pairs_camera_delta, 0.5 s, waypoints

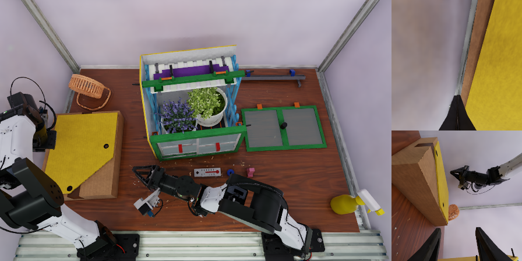R -191 137 767, -93 -34 11, 6 -46 -89, 51. L -541 64 813, -42 44 79, 90 7 44, 0. Camera 875, -1 -42 -91

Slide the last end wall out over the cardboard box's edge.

R: position x=+5 y=+12 z=+31 rotation rx=+2.1 ry=+1.5 rz=-3.0 grip=+1 | L: position x=-1 y=+0 z=+0 rotation rx=+0.0 ry=-0.3 rz=+0.0
